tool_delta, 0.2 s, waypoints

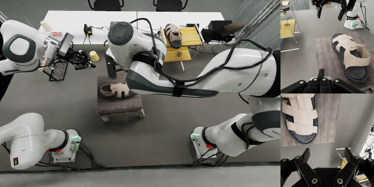R -42 532 363, 2 95 30, -20 -29 94, 88. L -267 534 405, 78 63 -7, -9 0 -100, 1. Camera 932, 2 92 40, 100 -2 0

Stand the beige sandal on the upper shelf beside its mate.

R551492497509509508499 L500500500500500500499
